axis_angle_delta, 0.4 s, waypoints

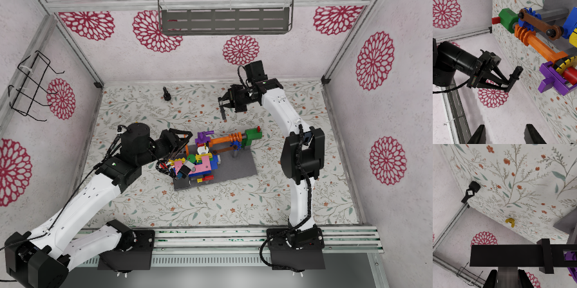R 490 -53 180, 22 73 -64, -87 -16 -48, 15. L 297 68 257, 55 -72 -41, -11 43 -90, 35. Camera -42 -35 905, 44 1 -90, -1 -100 -2

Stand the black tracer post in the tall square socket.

right position: -6.1 3.4 5.3; rotation: 0.73 0.63 0.27 16.8; gripper: 0.0
left position: -0.3 -2.8 0.3; rotation: 0.04 -0.86 -0.50 10.0; gripper: 3.4
